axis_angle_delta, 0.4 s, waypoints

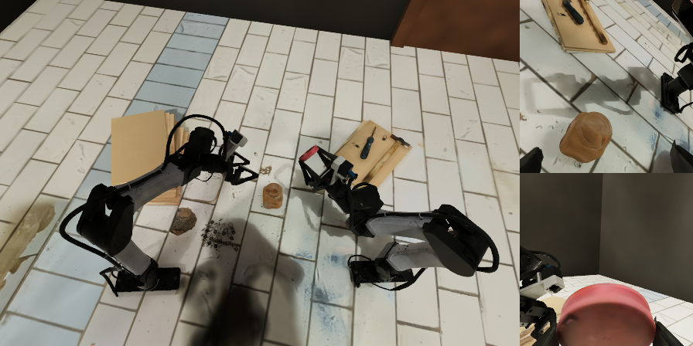R 268 -130 310, 69 62 38, 66 -75 3, 63. L 295 44 208, 5 -92 -39, -84 -25 49, 91. Camera -185 41 991, 51 -3 -86, -4 -100 1

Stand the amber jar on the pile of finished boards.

right gripper: 2.2
left position: -1.9 3.5 -11.9; rotation: -0.30 -0.88 -0.37 31.2; gripper: 9.2
